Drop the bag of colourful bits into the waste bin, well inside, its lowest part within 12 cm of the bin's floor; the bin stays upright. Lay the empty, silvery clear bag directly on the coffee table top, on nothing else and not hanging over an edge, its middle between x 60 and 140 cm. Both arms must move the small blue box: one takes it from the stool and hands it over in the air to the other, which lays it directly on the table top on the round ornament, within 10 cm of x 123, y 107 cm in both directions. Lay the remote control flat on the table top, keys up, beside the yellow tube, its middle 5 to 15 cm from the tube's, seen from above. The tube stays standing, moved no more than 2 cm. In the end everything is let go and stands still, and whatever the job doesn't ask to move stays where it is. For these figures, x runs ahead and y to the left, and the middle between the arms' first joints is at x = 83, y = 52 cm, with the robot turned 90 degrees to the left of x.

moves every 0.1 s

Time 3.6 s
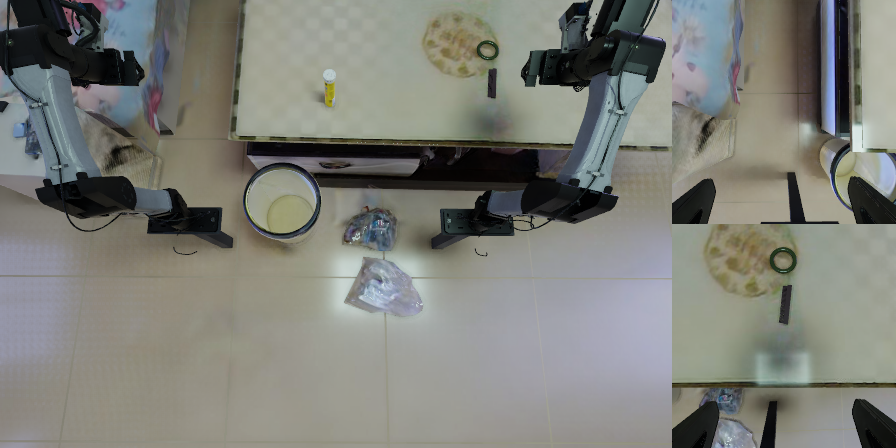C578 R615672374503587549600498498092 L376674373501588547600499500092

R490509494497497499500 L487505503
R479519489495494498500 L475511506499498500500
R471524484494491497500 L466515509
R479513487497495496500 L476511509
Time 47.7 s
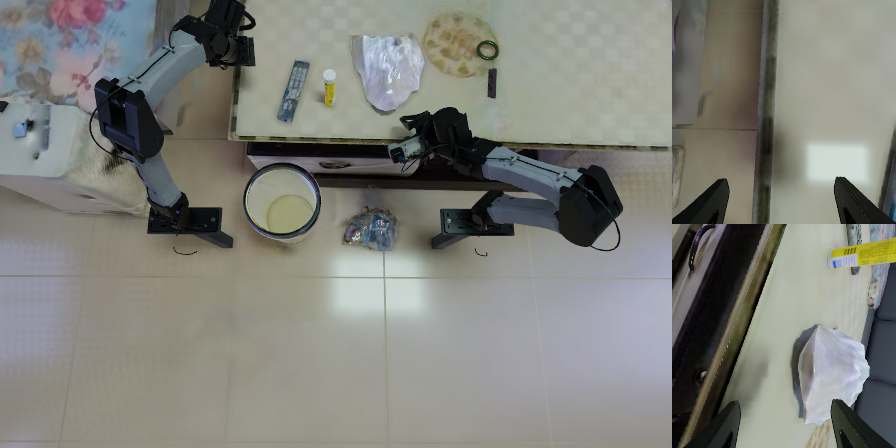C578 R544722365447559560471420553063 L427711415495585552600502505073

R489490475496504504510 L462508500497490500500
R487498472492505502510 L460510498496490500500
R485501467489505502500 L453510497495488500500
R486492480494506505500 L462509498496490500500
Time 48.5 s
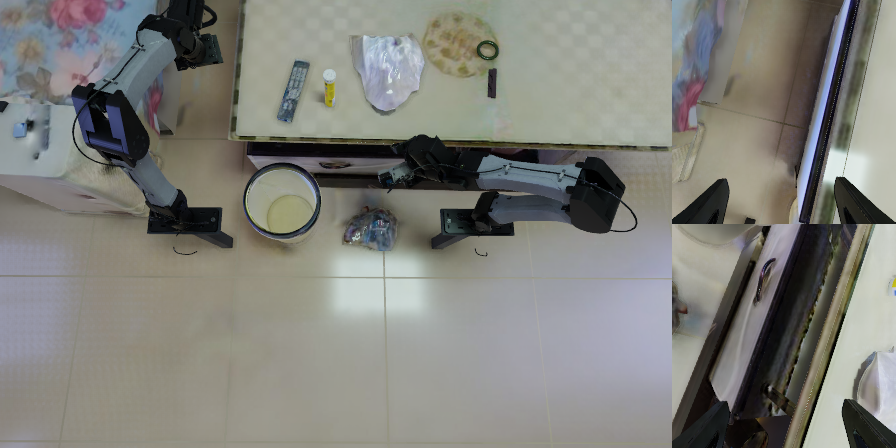C578 R540732346455576547468437570078 L403711413485587547597503526073

R486507487492509503505 L463510492496490500500
R485511486492509501505 L462511491496489500500
R484518483490509500500 L455512489496487500500
R486511488493508501500 L464511491496489500500
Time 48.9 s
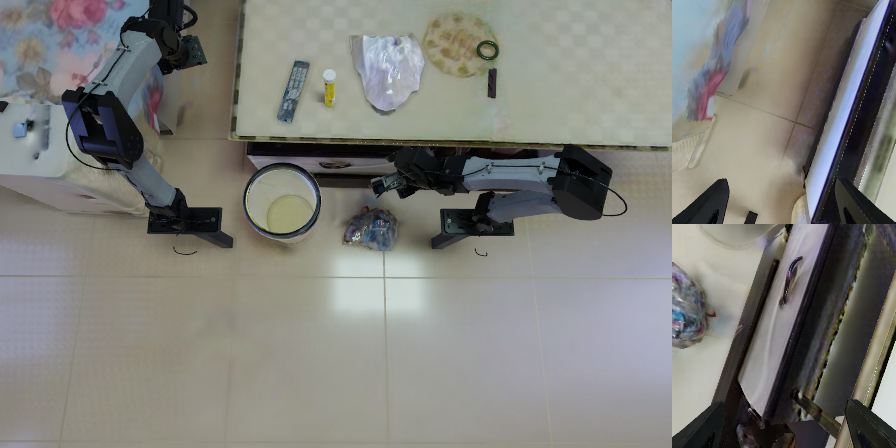C578 R538741341462583541469447579083 L391712411481588543593503536073

R486512488493509501505 L464512489496489500500
R485515486493510500505 L462512487496489499500
R485523483491511499500 L455513485496487499500
R487516488493510500500 L465511488496489499500
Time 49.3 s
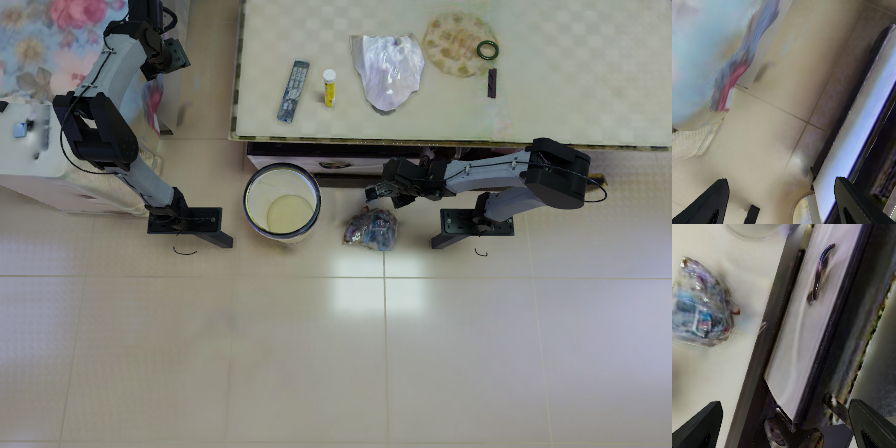C578 R538750335472589536472457586087 L379713407476589539589503546073

R487516489494510501500 L467511487496489499500
R485519487494510501500 L464512485496488499500
R486527484493511499500 L457513482496486499500
R487519487495509500500 L466512485496489500500
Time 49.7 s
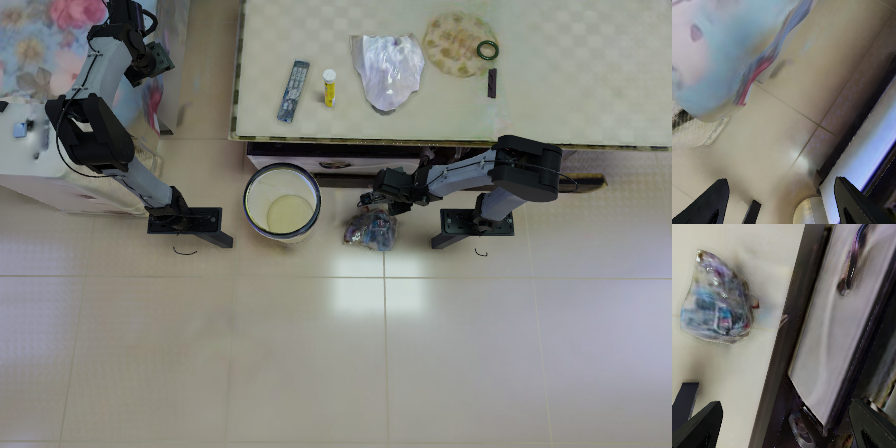C578 R538760331483593531477466591087 L367714403473590534583504556073

R486520488495510501505 L467512485496489499500
R484523488494510502505 L464513483496488499500
R486531485493511500500 L457513480496486499500
R489523486494509500500 L467512483497488500500
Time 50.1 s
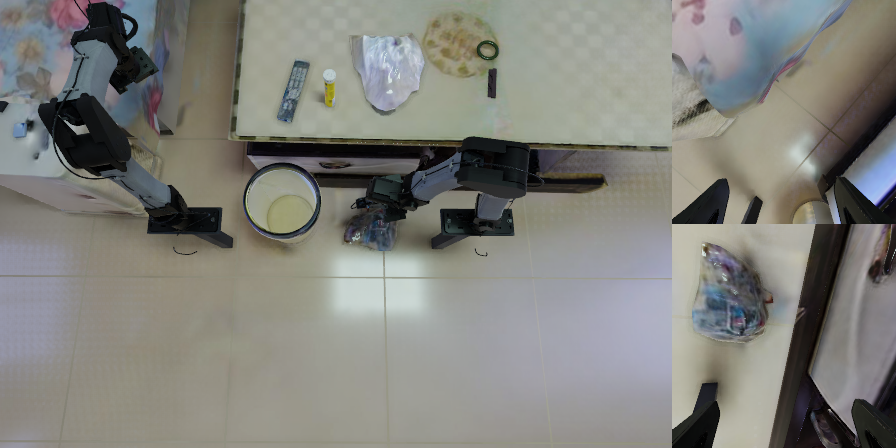C578 R539770328491596527485471595091 L356716398469591529575504566073

R487524486494509501500 L468511484497489500500
R485528487493510502500 L464511484497488500500
R487535485492510500500 L456511482497485500500
R490527486493508500500 L466511485497488500500
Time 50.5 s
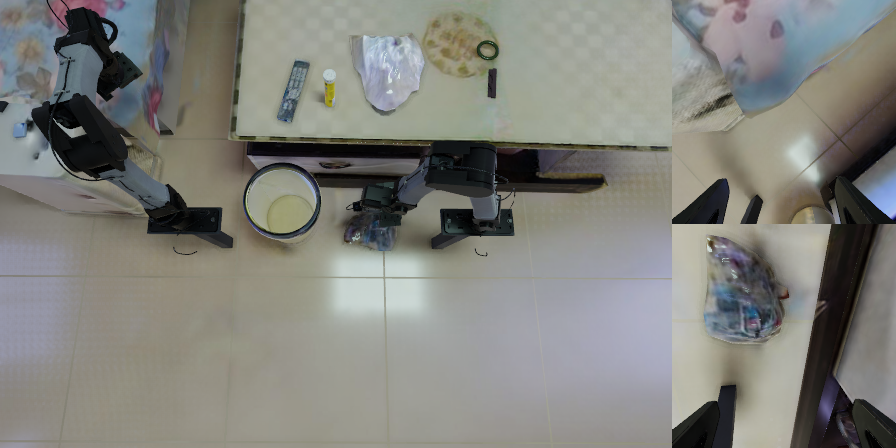C578 R539781325498598522493478597091 L345716393466591525567504574073

R488527487494508501500 L466512487497489500500
R485530488493509502500 L462513488497488500500
R487537487492509501500 L454513487497486501500
R490528489493507501500 L463513492496489501500
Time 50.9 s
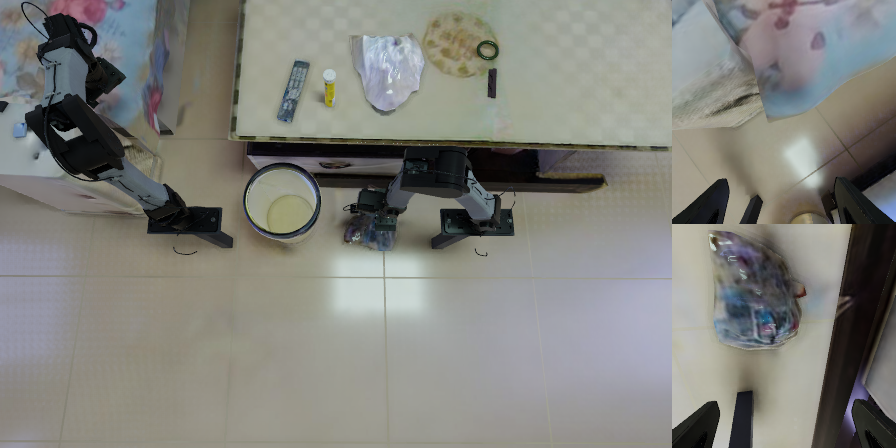C578 R539792322503599515501485599091 L335717388464591520557505582073

R490529490493507502500 L462513496497489501500
R488532491493508503500 L457512497497489502500
R490539491492509502500 L449512495497487502500
R494529492493507501500 L459513496497489502500
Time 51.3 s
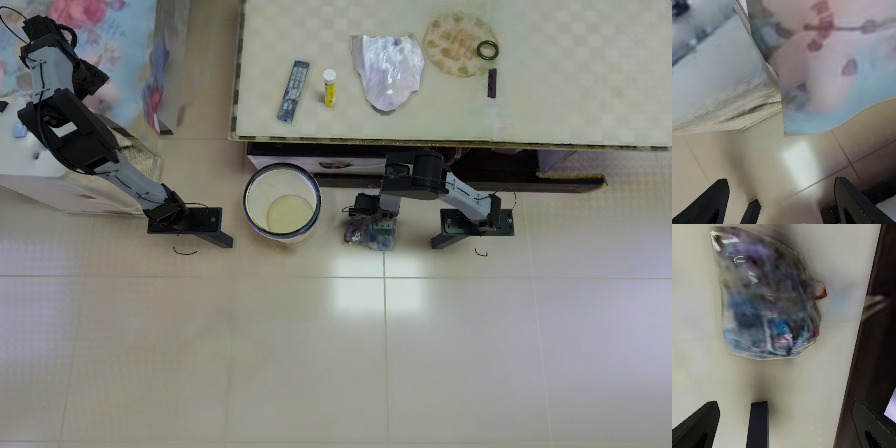C578 R538804320505600509507491599091 L323717386461591516548505588073

R493530494494507502500 L459513496497490502500
R490533496494507504500 L456512497497489503500
R492540496494508503500 L448512496498488503500
R497530496495506502500 L458514495497490503500
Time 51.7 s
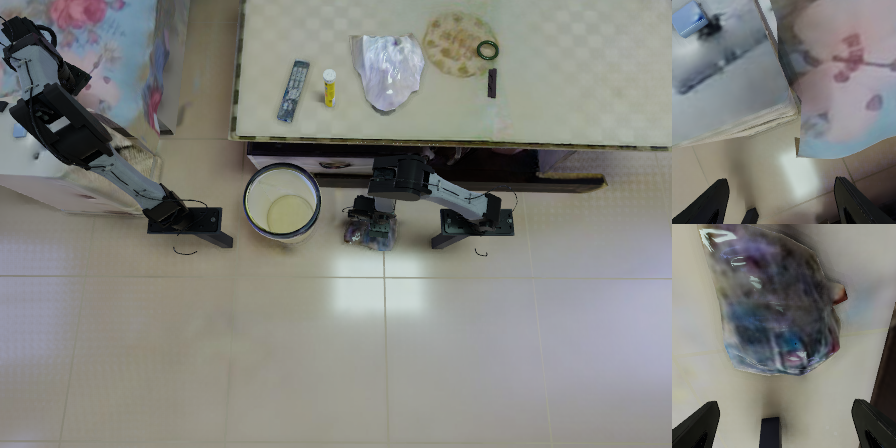C578 R538816319505600503513496599091 L311717385458590512539506592073

R496521496496504502500 L458514495497490503500
R493516498497503503500 L455514497498489503500
R491517499498503503500 L448514496498488504500
R494514499498503502500 L457515494497489503500
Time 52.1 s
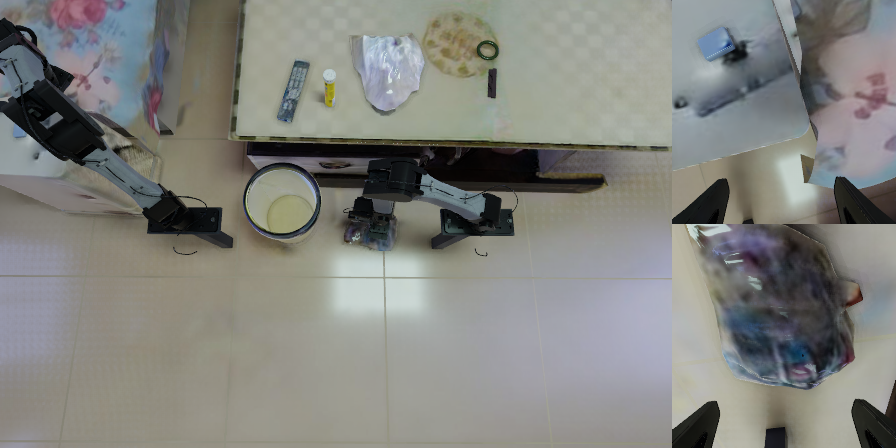C578 R538822318505600500515499599091 L300718384454588509530506595073

R495508498499502502500 L458515493498489503500
R493503499499502503500 L455514493499488503500
R492501500500502503500 L448515491499486504500
R494501500 L458517491498488503500
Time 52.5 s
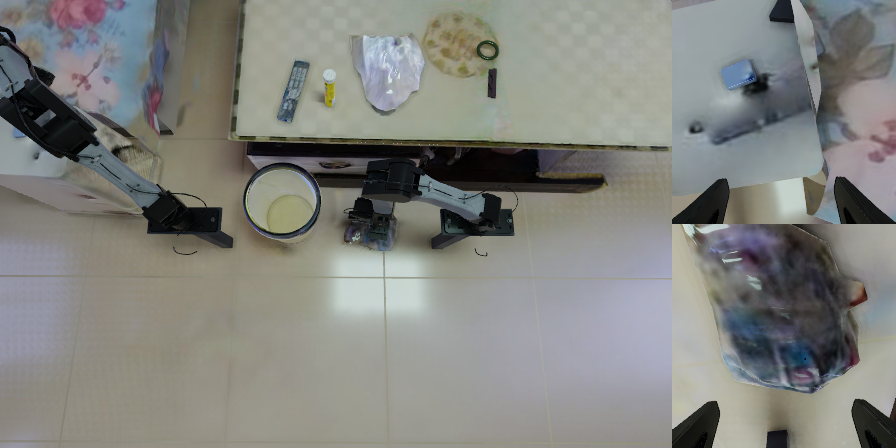C578 R538823318504600500516499599091 L287717382450586506521505598073

R494501500 L460518489498487502500
R494501500 L457515488499486503500
R496501499 L451514484500483503500
R497501499 L461517483498486502500
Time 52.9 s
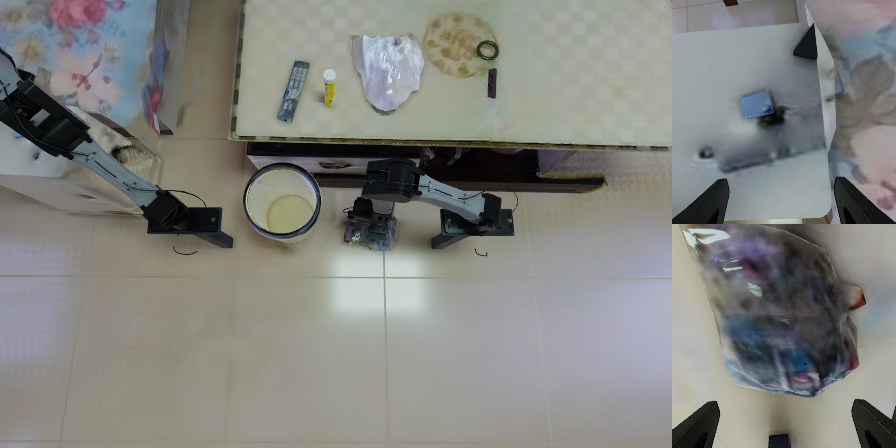C578 R537823318503600500517499599091 L275716380446584502509503600073

L465521483499486501500
L469523485500486501500
L470524485500486501500
L472524484500486501500
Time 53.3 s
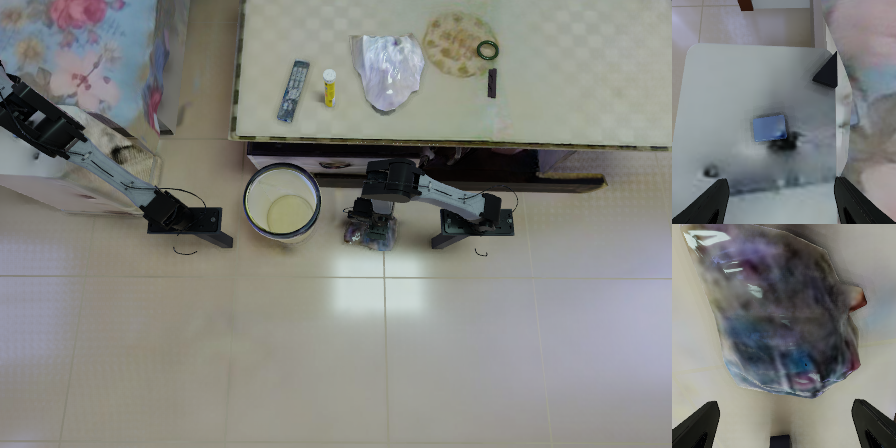C578 R537823318503600500518500598091 L267717376444583499498500600073

L476523487499488500500
L481525490499491500500
L485528491498493499500
L487530491497494499500
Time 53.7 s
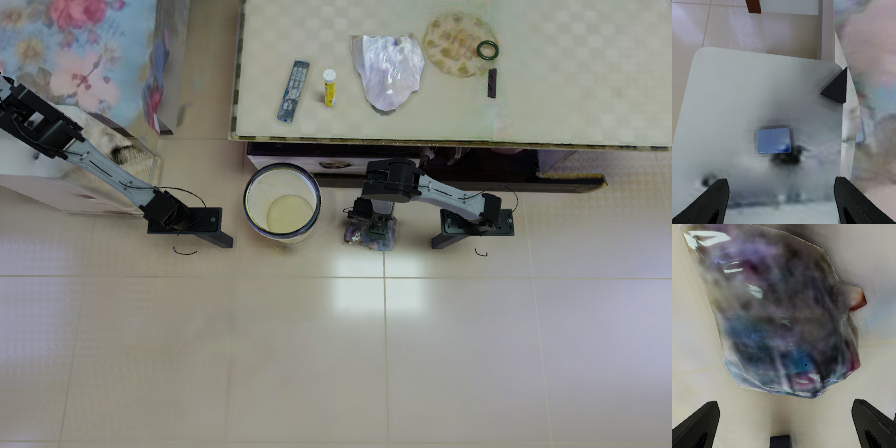C578 R537823318503600500518500598091 L264718375443582497492498600073

L488532492497495499500
L488533491497495499500
L490535490496495498500
L492537488495495497500
